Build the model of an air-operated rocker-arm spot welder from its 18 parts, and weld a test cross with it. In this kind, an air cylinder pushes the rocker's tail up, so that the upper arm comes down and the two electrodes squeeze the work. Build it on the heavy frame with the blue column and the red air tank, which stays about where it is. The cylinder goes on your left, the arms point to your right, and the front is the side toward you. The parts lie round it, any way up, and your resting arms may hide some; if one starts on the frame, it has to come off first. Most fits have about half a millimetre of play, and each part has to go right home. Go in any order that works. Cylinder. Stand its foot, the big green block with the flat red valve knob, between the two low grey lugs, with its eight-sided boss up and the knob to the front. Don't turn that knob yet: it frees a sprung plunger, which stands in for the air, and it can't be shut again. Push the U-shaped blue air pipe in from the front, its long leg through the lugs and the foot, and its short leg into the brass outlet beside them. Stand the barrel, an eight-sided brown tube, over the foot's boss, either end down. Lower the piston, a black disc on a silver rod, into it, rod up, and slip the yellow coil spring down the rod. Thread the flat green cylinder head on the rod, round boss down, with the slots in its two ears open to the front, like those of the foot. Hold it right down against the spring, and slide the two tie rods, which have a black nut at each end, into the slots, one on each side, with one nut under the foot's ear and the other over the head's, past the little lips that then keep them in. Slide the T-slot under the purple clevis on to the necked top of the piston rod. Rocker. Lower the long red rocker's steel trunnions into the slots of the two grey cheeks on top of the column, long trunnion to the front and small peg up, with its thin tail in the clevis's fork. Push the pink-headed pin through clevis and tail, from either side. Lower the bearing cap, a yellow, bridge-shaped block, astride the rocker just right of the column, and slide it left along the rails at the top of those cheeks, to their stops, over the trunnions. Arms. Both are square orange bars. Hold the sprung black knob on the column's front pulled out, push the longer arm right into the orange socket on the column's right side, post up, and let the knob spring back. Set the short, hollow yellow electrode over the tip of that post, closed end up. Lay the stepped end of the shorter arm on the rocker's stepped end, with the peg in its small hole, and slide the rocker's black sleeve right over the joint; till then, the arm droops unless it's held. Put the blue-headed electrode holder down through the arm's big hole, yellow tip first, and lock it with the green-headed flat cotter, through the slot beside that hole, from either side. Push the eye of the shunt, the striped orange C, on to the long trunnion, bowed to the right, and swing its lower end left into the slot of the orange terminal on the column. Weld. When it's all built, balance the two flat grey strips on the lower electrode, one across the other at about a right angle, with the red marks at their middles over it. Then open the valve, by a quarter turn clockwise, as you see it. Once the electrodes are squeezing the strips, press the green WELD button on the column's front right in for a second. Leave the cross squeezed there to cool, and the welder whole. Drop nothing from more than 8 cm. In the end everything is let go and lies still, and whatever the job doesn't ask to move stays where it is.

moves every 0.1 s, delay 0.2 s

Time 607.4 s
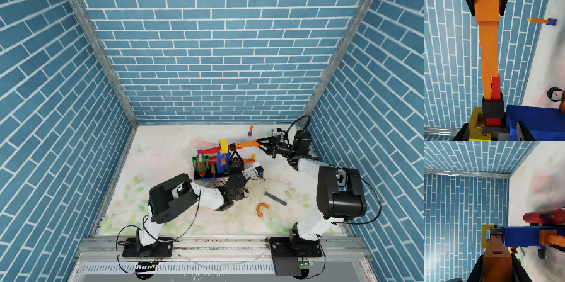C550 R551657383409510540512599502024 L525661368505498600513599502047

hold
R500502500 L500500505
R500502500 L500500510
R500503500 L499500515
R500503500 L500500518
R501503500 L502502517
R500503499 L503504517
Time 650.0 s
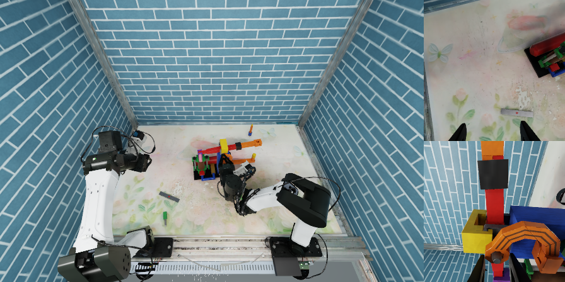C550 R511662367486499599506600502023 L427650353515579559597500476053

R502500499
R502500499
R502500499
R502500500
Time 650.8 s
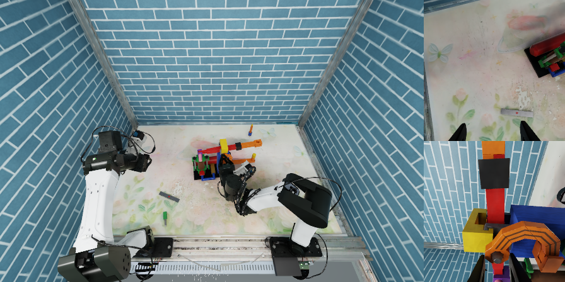C550 R511662367485499599506600502023 L427650353515579559597500476053

hold
R501500501
R501499503500500500490
R500499503
R500499502
R498499501
R498499501
R498499501
R498499501
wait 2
R499499501500500500534
R499499501500500500534
R499499501500500500527
hold
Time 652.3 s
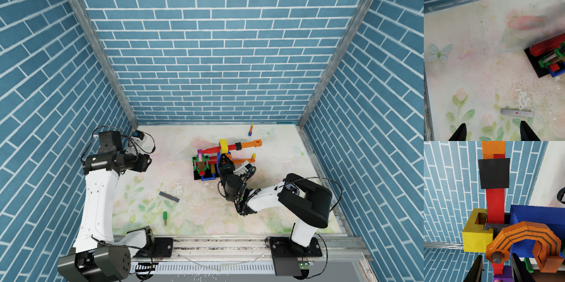C550 R511662367485499599506600502055 L427650353515579559597500476053

hold
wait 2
R500499497
R500500492
R501499490
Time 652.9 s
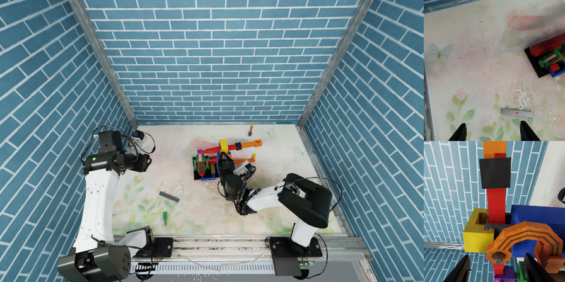C550 R511662367485499599506600502056 L427650353515579559597500476053

R503501490
R503503484
R504505481
R505506480499500497500
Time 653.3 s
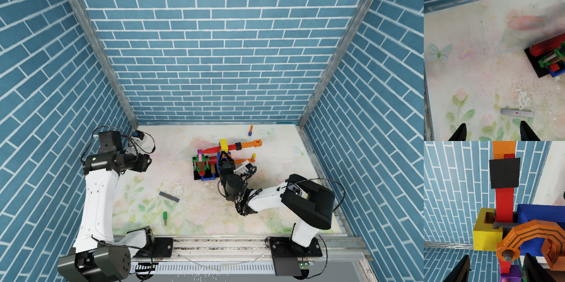C550 R511659366485498599504600503056 L427650353515579559597500476053

R506507485499500497500
R506508488499501496500
R505508488499501496500
R504506487499501497500
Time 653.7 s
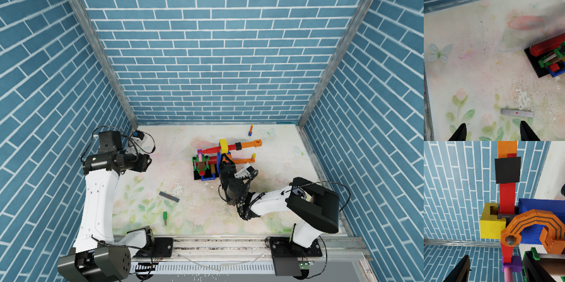C550 R511658362484498599503600503056 L427650353515579559597500476053

R505506486499501497500
R505506487499501497500
R505508489498501496500
R504510492498501496500
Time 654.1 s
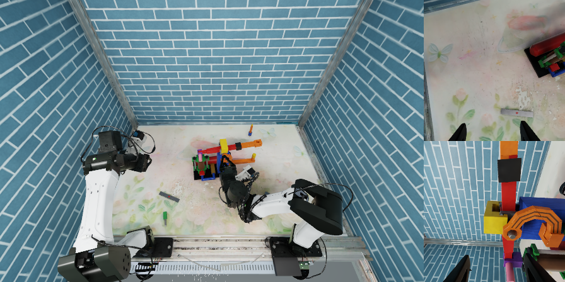C550 R512657359484497599503600503056 L427650353515579559597500476053

R504511494498501496500
R503512495498500496500
R503512495498500496500
R502511495499500496500
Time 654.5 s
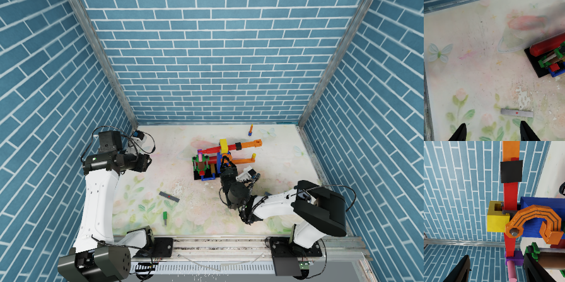C550 R512657357485497599503600503056 L427650353515579559597500476053

R502509496499500497500
R501505498
R500503499
hold
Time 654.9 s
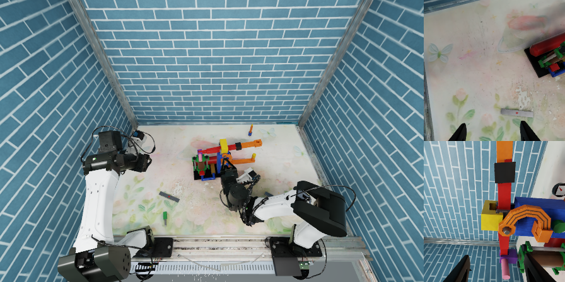C550 R513659356484499599505600502056 L427650353515579559597500476053

hold
hold
hold
R499501501499501495483
R499502501498501491483
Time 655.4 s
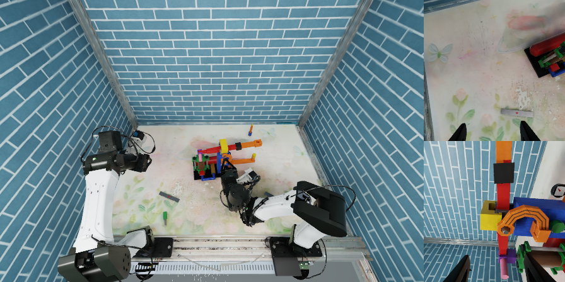C550 R513659356484499599506600502056 L427650353515579559597500476053

R498502502497501487490
R497499502497501485500
R496478502497501483500
R496460502497502481500
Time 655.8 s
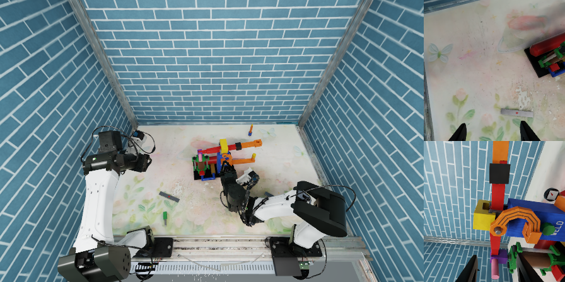C550 R513662356485503599516599500039 L427650353515579559597500476053

R501444499498502480500
R507441496498502479500
R511444492497499478500
R512445490497496478500
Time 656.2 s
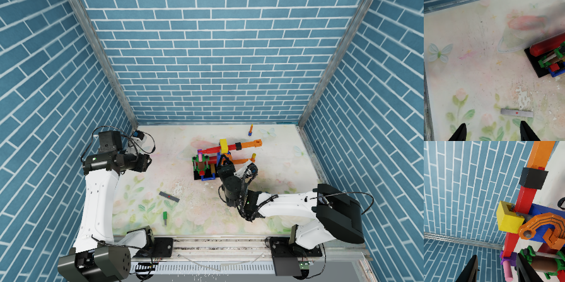C550 R512648356487505599528596499039 L427650353515579559597500476053

R504460504497494477500
R494476518497493476500
R486498533495492473500
R484509540494492471500
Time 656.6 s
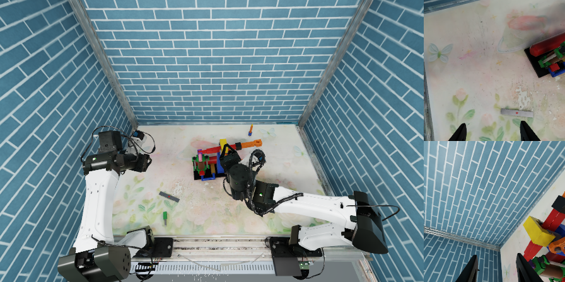C550 R514629355486507599543590500039 L427650353515579559597500476053

R484512542493491471500
R486509541493490473500
R490503528495491482500
R493505528494491483500
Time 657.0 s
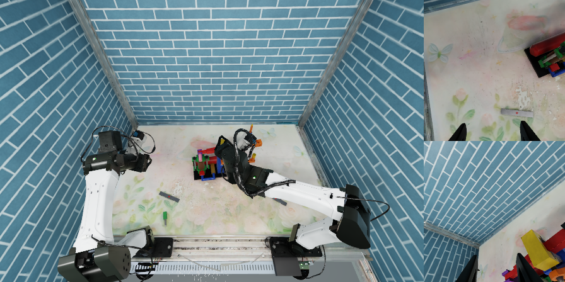C550 R510632370485519597569572497039 L427650353515579559597500476053

R495506531494491483500
R494503528495492486500
R499507532494492485500
R500509533493491485500
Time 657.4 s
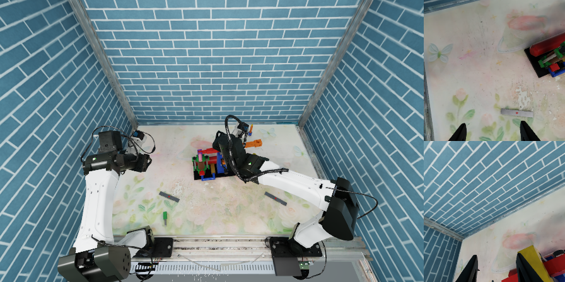C550 R510635378483527595580560497039 L427650353515579559597500476053

R500505530494492488500
R504508533493492487500
R505510532492491487500
R505508531493491488500
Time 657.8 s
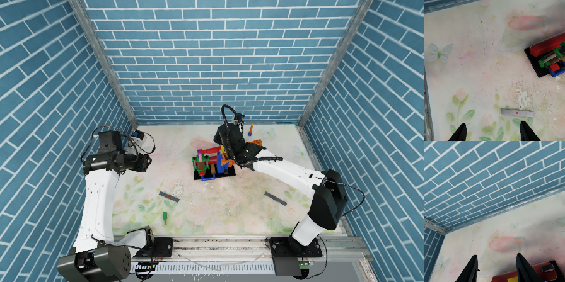C550 R511640389483536592588547498039 L427650353515579559597500476053

R510511533493491489500
R512513532492490489500
R511511531492490490500
R515512531492490491500
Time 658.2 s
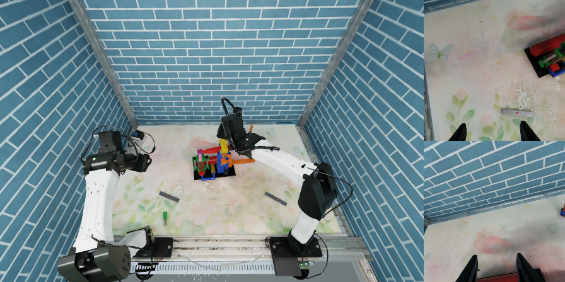C550 R515645399483546587594534500039 L427650353515579559597500476053

R516513530492489491500
R516512528492490492500
R519513528492490493500
R521514526491489494500
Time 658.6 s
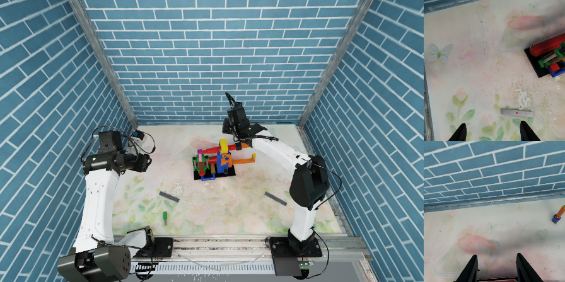C550 R522652411483557580598521505039 L427650353515579559597500476053

R521513524492490495500
R524514523492490496500
R524515521492489497500
R523514519492489498500
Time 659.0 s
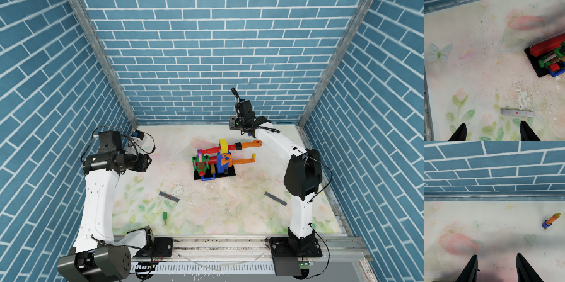C550 R529657418483564575598515510039 L427650353515579559597500476053

R525510523495490499500
R526505525498491499500
R526502527500491500500
R528505526504492499500
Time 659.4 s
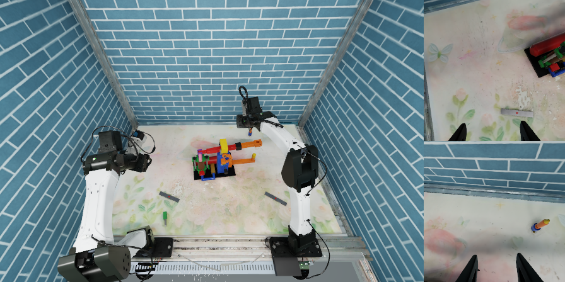C550 R539663426480570568598511516039 L427650353515579559597500476053

R529510524507493498500
R525512521509494497500
R524517517509494497500
R524519514509495497500
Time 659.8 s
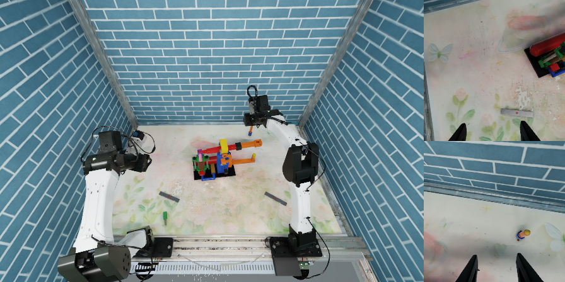C550 R549667432480571568597507522039 L427650353515579559597500476053

R525518512509495497500
R518505511509497499500
R513498511508498500500
R508496510506499502500
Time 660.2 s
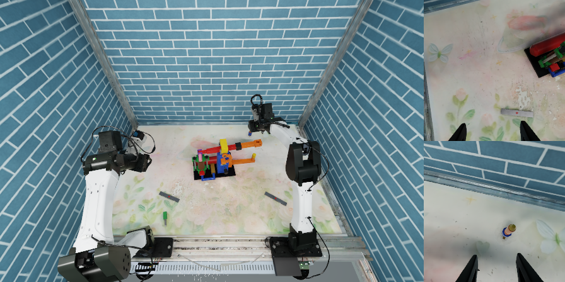C550 R558680433482572568597500525039 L427650353515579559597500476053

R507500507504499502500
R508505505502500503500
R509507505501501503500
R507506505501501503500
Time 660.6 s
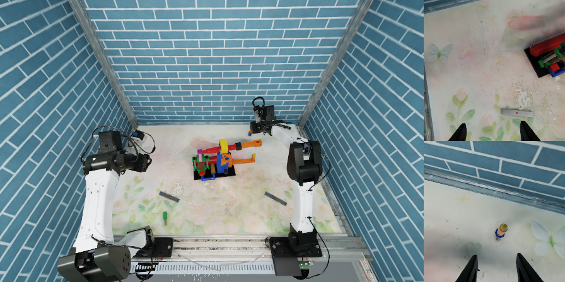C550 R561682434483570569596498526039 L427650353515579559597500476053

R506506505501501503500
R505508505
R506509505500501503500
R507510505
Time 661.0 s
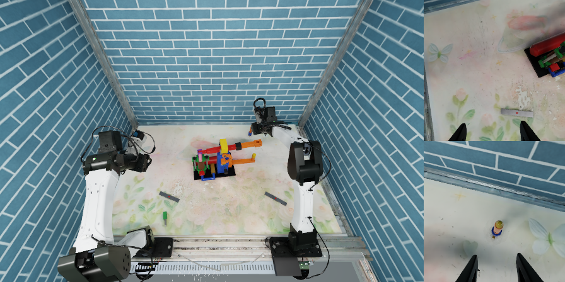C550 R562684434483571569597497526039 L427650353515579559597500476053

R506507505
R504504505
R503501505501500503500
R502500505501500503500
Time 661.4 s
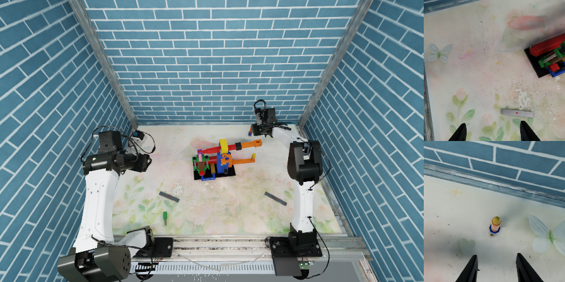C550 R563686434484572568597497525039 L427650353515579559597500476053

R502500504
R501498503
R499495503
R499495502
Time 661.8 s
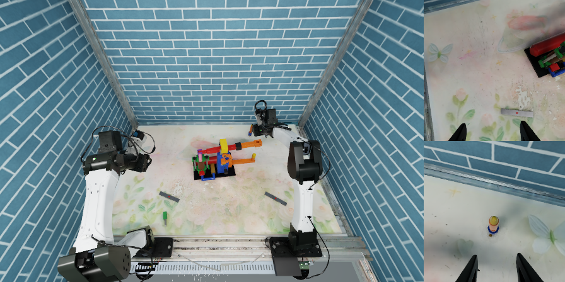C550 R564688434483571568597499525039 L427650353515579559597500476053

R499495502
R499495502
R500496502
R500496501
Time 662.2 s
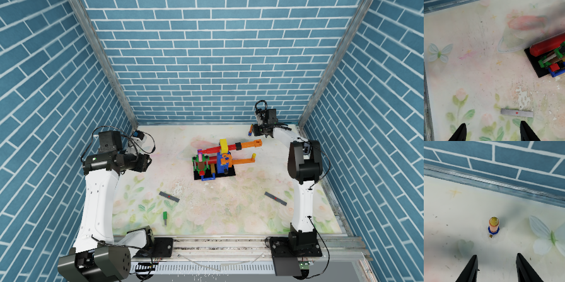C550 R564688435482571568597499526039 L427650353515579559597500476053

R500498501
hold
hold
hold
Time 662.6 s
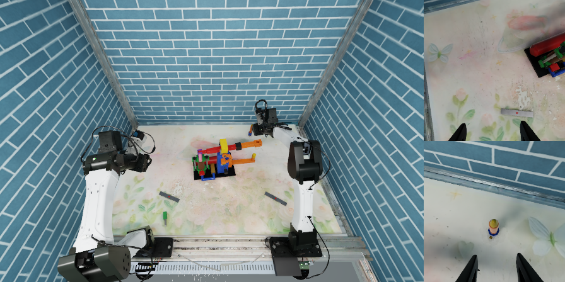C550 R564687435482570569597500525039 L427650353515579559597500476053

R496507505500502500500
R492513511500504500500
R490519516500506500500
R491520517500507500500
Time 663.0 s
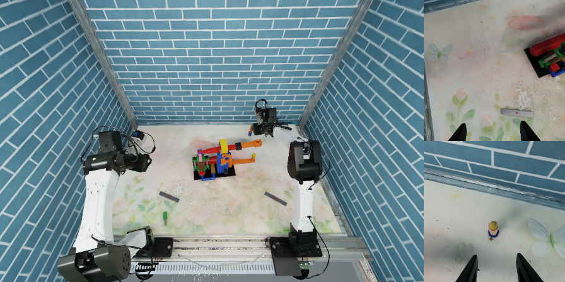C550 R564687436482570569597500525039 L427650353515579559597500476053

R492514512500506499500
R495508511501504499500
R498505511502503499500
R499505511502502499500
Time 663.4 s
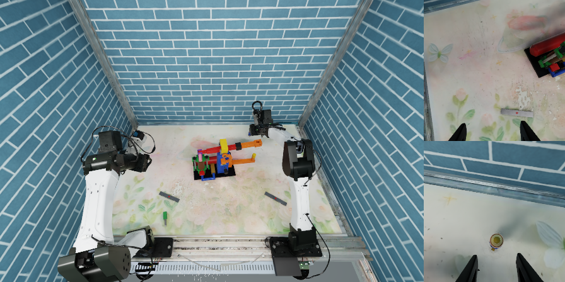C550 R561694441485571569598502520039 L427650353515579559597500476053

R499506507
R499507506
R499505506
R499505508
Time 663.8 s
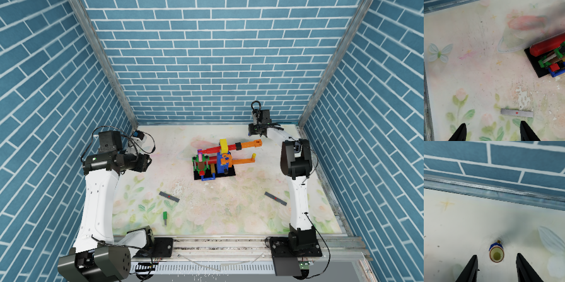C550 R561695443485571569598502519039 L427650353515579559597500476053

R499506507
R499507506
R499505504
R499503502
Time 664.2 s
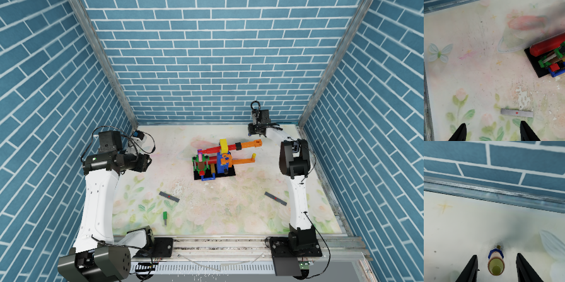C550 R561696445485570570598502519039 L427650353515579559597500476053

hold
hold
R499502500
R499503500
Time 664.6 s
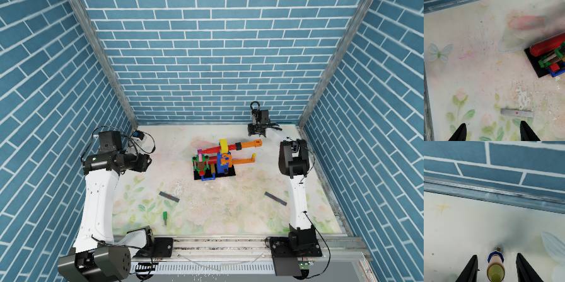C550 R561697446485570570598502519039 L427650353515579559597500476053

R498503500
R498503500
R498503500
R499503500
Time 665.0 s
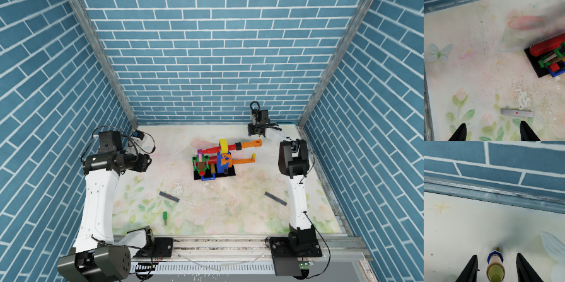C550 R561697446486570570598501518039 L427650353515579559597500476053

R499502500
hold
hold
R500501500500500500462
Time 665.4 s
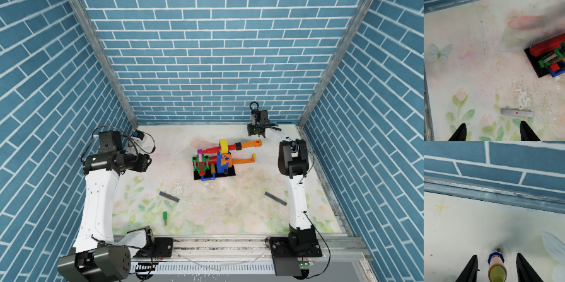C550 R560698446486570570598501518039 L427650353515579559597500476053

R500502499499500500462
R500502499499500500484
R500502499499500500488
R500502499499500500488
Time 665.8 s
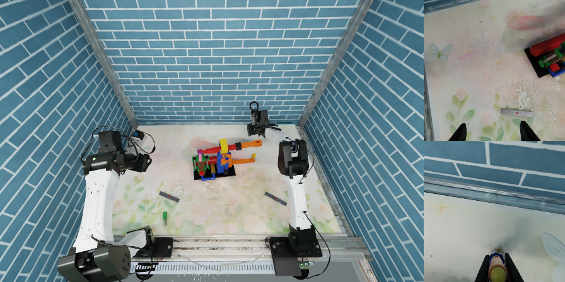C550 R560698446487570571598501518013 L427650353515579559597500476053

R500502499499500500488
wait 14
R500500496498500499490 L512496502499498492488
R501500494496500499490 L524491505498497484488
R500494494497499498490 L531487507498498480493
R498487494498497498490 L534483508498499480500
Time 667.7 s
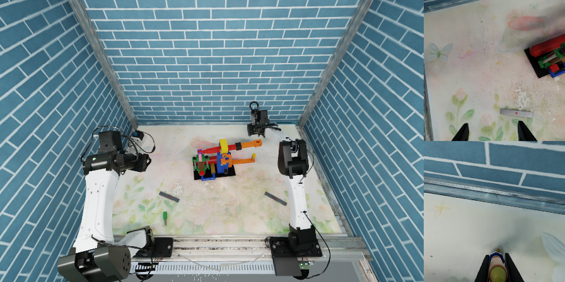C550 R560698446487570570598501518013 L428650354517579559597496478042

R494473496502494497490 L531484506497500481500
R490459496506491497490 L530484505497500483500
R489452498508490497490 L525488503497500486500
R485439496512488497490 L529486503496501485500
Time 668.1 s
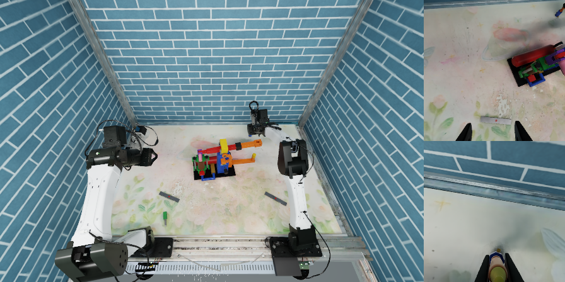C550 R560698445487573568598500519013 L436646356528576559596482479042

R481426495516486497490 L533484503495501483500
R485429498516488498490 L526486502496501486500
R484426498518487498490 L528486501496502486500
R488441500516490499490 L520489500496501489500
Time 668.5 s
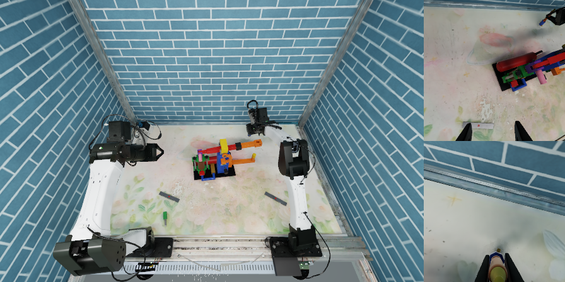C550 R557692443484572567596495528013 L443642358537574557593469479042

R487441494516488498490 L529485500495503487500
R483434491518487497490 L534483500494503484500
R481426488519485497490 L538482499493504483500
R484429494519488499490 L528486498494502486500
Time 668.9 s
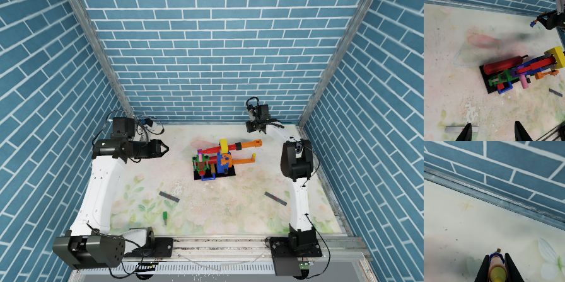C550 R554684440480569570592490537013 L451639360547571553588457480042

R484427492520488498490 L528485497493502486500
R485430488520487497490 L532483496491503485500
R484432484520486496490 L538481495490504484500
R482426481522485497490 L539481493489505483500
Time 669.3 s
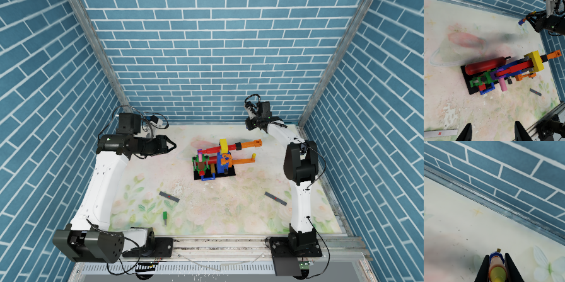C550 R550673437475564573589484544013 L458635360555567550583447481042

R482421480523485497490 L539481490487505483500
R483422479524485497490 L538481490487505484500
R482424477525486497490 L538480488486505484500
R481427474525487497490 L538482486485505484500
